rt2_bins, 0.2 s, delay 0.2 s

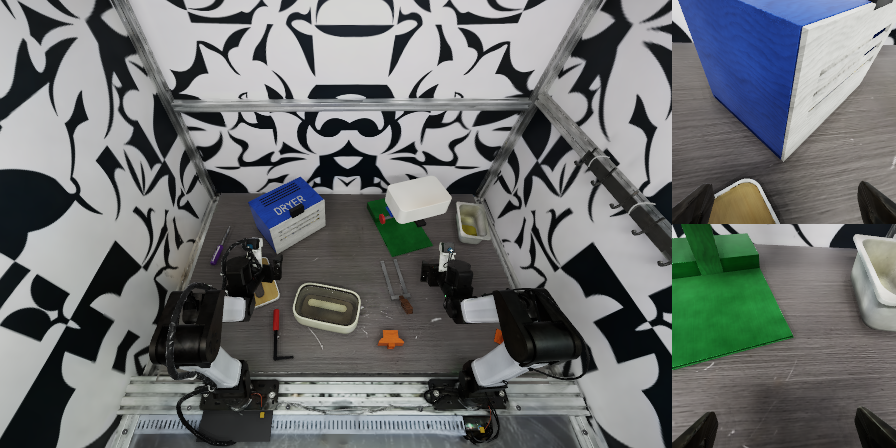R 377 -300 56, 87 -6 -49, -3 -100 8, 95. L 390 280 77, 90 -18 -40, -16 -98 9, 95. Camera -115 53 894, 62 -1 -78, 0 -100 0

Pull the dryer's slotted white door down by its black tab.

0 128 128 128 128 128 128 0 116 126 136 131 149 162 21
